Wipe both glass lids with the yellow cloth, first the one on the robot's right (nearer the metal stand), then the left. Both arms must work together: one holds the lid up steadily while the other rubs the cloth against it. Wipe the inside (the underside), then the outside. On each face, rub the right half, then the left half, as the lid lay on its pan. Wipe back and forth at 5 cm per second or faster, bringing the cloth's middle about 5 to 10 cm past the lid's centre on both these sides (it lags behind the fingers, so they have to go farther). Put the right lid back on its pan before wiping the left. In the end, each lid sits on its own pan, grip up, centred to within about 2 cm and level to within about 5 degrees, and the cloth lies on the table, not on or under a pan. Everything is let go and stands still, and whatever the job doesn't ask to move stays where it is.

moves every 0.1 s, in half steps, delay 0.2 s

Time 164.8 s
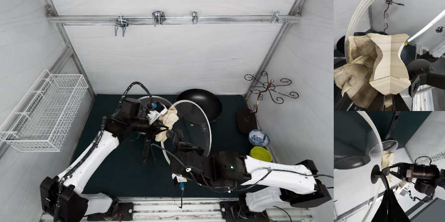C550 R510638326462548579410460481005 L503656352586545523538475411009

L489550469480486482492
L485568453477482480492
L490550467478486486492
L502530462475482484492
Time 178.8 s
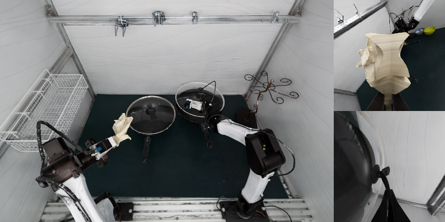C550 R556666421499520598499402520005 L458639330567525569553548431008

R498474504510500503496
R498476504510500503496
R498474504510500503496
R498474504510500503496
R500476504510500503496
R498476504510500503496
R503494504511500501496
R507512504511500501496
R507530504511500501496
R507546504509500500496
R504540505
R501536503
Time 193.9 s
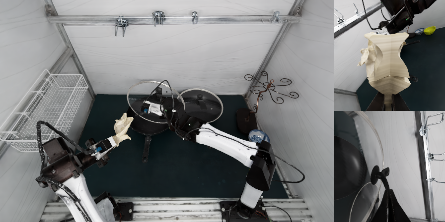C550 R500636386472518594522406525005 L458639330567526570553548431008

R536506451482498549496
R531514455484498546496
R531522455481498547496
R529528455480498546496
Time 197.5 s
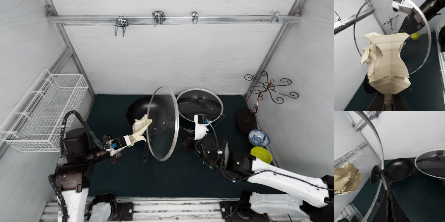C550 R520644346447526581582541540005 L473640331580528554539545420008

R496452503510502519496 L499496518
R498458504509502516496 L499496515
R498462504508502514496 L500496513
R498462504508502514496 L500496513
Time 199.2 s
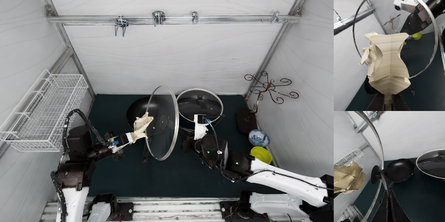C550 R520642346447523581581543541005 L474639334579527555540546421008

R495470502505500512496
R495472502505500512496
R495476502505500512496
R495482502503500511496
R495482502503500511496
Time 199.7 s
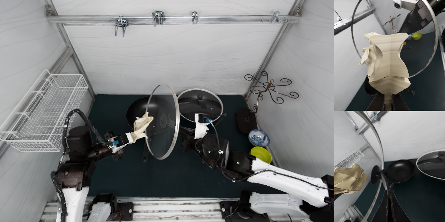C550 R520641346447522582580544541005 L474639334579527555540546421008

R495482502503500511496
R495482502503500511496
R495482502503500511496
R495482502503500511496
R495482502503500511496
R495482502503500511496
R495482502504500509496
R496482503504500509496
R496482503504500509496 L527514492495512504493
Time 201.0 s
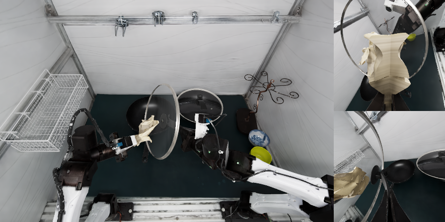C550 R520641346447522582580544540005 L481642329585531543527544415008

R495482502504498509496 L550544488491510509493
R496482503504500509496 L528538531492502510493
R493482501504498509496 L510534574492496510493
R493482501504496509496 L503534591492494510493
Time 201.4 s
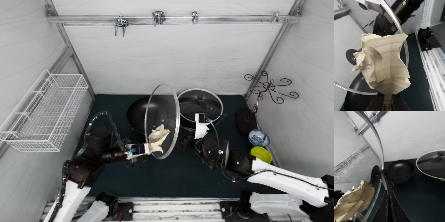C550 R520640346447522582580544540005 L490648325588537530514540409008

R491482500504496509496 L524476565491496500493
R489478499504496514496 L549416531491498488493
R485474494505494516496 L535428490489492487493
R483474493505492516496 L513466455485488490493
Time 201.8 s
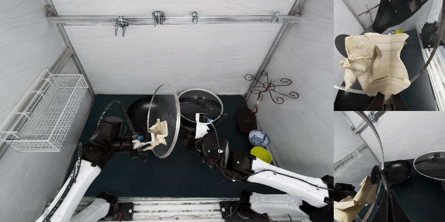C550 R522641348450523584583542538005 L493652337585545527515529405008

R477484492504490509496 L500502438482490490493
R476492494503492506496 L490516481474488493493
R486492501503498506496 L488526530466488495493
R496488511505504507496 L487526561465490497493
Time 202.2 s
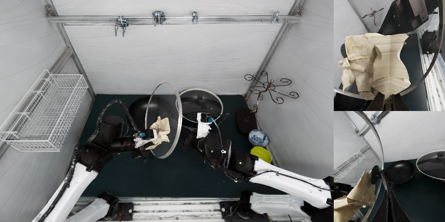C550 R520639346446521581579545541005 L493647332584544531522525406008

R501480510506504510496 L511478559461488488493
R502470505507502513496 L536426538464486478493
R497464501508500514496 L549384531463482471493
R490466492507496513496 L552360530465478467493
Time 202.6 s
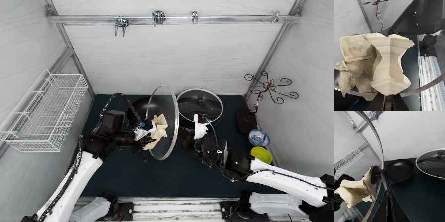C550 R521642348449523583582543538005 L494649341584548526528502404008

R489470492506494510496 L542366557464476466493
R490476492505494507496 L529382577459474466493
R494478494505496507496 L525418534455476473493
R493480496506496506496 L527436483453478477493
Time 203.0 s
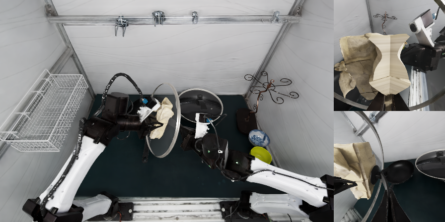C550 R520641347448521583580546538005 L500631346587541527536484408008

R493484496505494503496 L520458463466482484493
R493484496505494503496 L505470498470482484493
R491486495505496503496 L492480539470484484493
R492488498 L493486551475488484493
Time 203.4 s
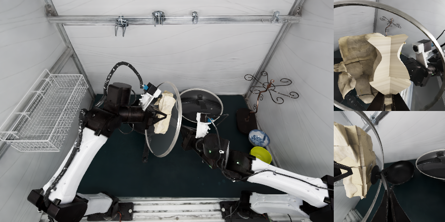C550 R520640347448520583580547539005 L503624348587540528544462418008

R494488499 L492514527492496493493
R495488502 L492544489507504504493
R495486502503498506496 L487562470517508511493
R495482502503500511496 L485574457522512519493
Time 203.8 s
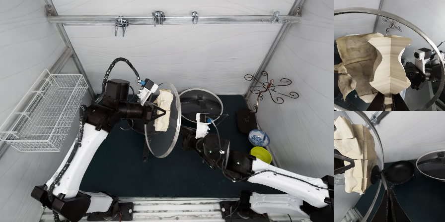C550 R520640346447521582580544540005 L502624351589537527544452424008

R500472509504504514496 L484582450525516521493
R502466513507508517496 L487588445524520522493
R504464514506510519496 L487588440526520523493
R504462514507510520496 L486580438528520524493
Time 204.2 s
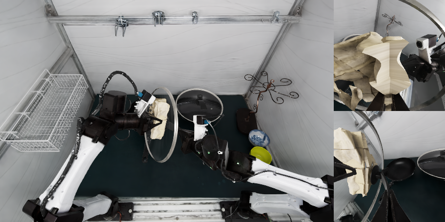C550 R519643345444525579580541543005 L498632345587540528544462418008

R506458515506510522496 L484576437529520523493
R504458514506508522496 L477564483523516520493
R505458512506508522496 L470556529519512515493
R503460511507508520496 L477540547515508510493
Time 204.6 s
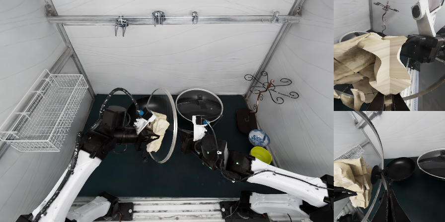C550 R519643345445525579580541543005 L496643336586545525539477411008

R501462510507506517496 L505492541498500499493
R501466507508504515496 L535438524484496484493
R497466505506502515496 L550384516478486474493
R489468499506496515496 L556362519472480469493
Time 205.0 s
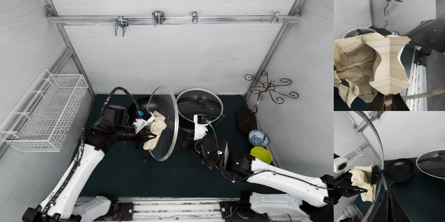C550 R520642346448523582581543539005 L494647343584549525539478411008

R490472497505494512496 L550362516464474469493
R489474496506494510496 L545368518459470471493
R489476496506494510496 L520418543456470476493
R489478494505494507496 L498464567454472480493
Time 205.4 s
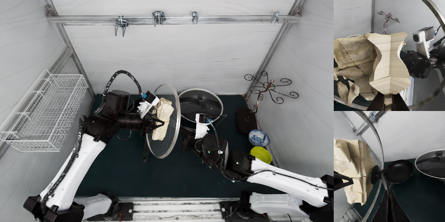C550 R521641347449521583581545538005 L503626345588539526542460418008

R491480495506494506496 L485500569460478485493
R493480496506496506496 L498494524462482491493
R493480496506496506496 L516476470464486492493
R493480496505496507496 L522462443465486492493
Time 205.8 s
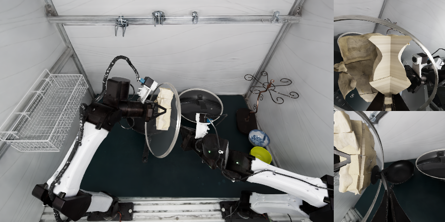C550 R520641347448521583580546539005 L503621353588537528546444431008

R493480496505496507496 L509500450466488495493
R493480496505496507496 L493536455466494495493
R492482498503498506496 L486560458467500493493
R496480500504500509496 L495522504467494489493
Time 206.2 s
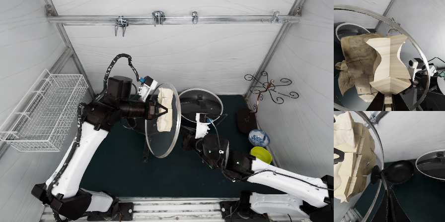C550 R520641347447521582580544540005 L503620348587540530550432447008

R500476504505502512496 L507474554467488485493
R499472506506504515496 L526438528465486485493
R495474504505502512496 L533424486467486489493
R490476497506496510496 L517454477477488492493
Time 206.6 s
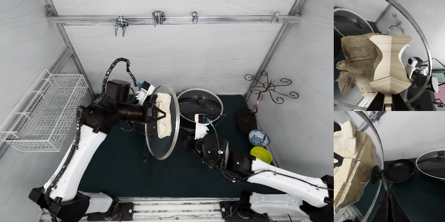C550 R520641347448522582581544539005 L503621349588540525547423458008

R489480496504494509496 L502476492488492493493
R492486498502496508496 L498500512493496496493
R496490500502498505496 L497506519496496495493
R496490500503500506496 L499508522
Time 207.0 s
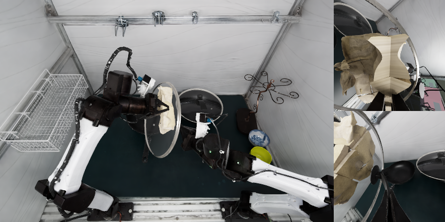C550 R520639347447520583580545540005 L505615348588540526547417469008

R497490501503500506496 L498510529
R496490503503500506496 L498510533
R496490503503500506496 L496512537504496497493
R496490503503500506496 L499514540505494498493
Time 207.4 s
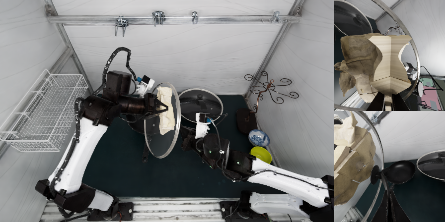C550 R520639347447520582579545540005 L504615348588540525546416471008

R496488503503500506496 L500512537506494501493
R496488503503500506496 L501510532506494501493
R496486503503500506496 L499508531506494501493
R496486503503500506496 L499510531506494501493
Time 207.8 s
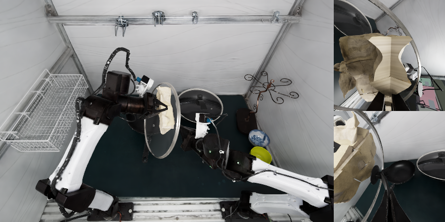C550 R520640347447520582580545540005 L504616349589539524545415472008

R496486503503500506496 L501510532506494501493
R496486503502500508496 L502510530506494501493
R497486501502500508496 L501506528506494501493
R496484500504500509496 L499504522505496503493
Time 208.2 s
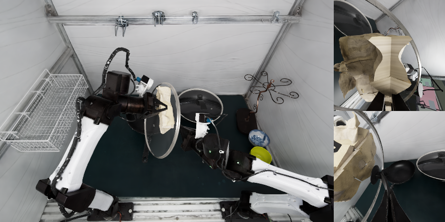C550 R520640347447521582580545540005 L504616350589538525544415472008

R494484499504498509496 L500502516
R494484499504498509496 L499502511
R493482496504498509496 L499500506
R491480495504496509496 L498498504
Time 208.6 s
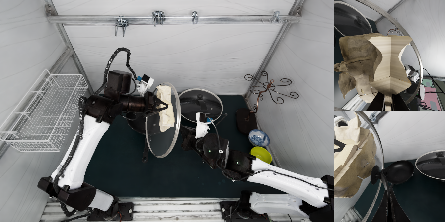C550 R521640347448521583581544539005 L504617352589538525545415471008

R493480496504496509496 L498496504
R493480496504496509496 L498496504
R493480496504498509496
R493480496504498509496 L500496496
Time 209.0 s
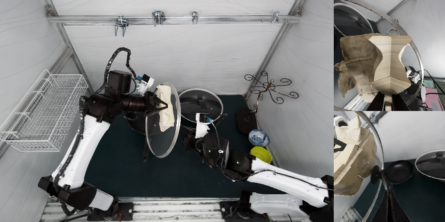C550 R521641347448521583581544539005 L504617353588539527546416471008

R493480496504498509496 L500496496
R492480498504498509496 L500496496
R492480498504498509496 L500498496
R494480499504498509496 L500496496
R494480499504498509496 L500498496
R494480499504498509496 L474484488
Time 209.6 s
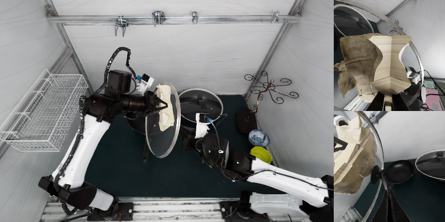C550 R520641347448521583581545539005 L504617353588539527546416471008

R494480499504498509496 L449470481
R496480500504498509496 L428456472
R511480497503504499496 L421474466515500501493
R533480498500516491496 L426506444522508505493
R546478507500524491496 L449524436519512506493
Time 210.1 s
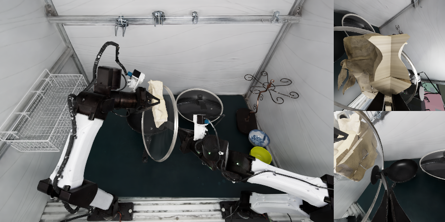C550 R517640344442521578577544546005 L495612355586539534549418470008

R561466508500532488496 L450520429527514508493
R573452512501536489496 L448516428535514508493
R574444520503540495496 L457516438528514506493
R578444520506542494496 L456516435531514506493
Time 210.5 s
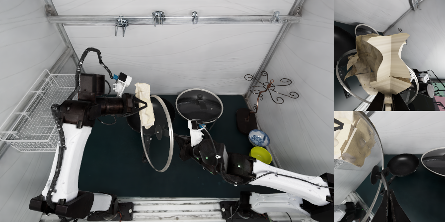C550 R516644337441533574580533549005 L482616352582539542556427460008

R582452517504544489496 L454518434535516508493
R580458521505542491496 L460522440528514504493
R572464528526528464496 L463520434531516506493
R563472539549512436496 L462520432534518505493
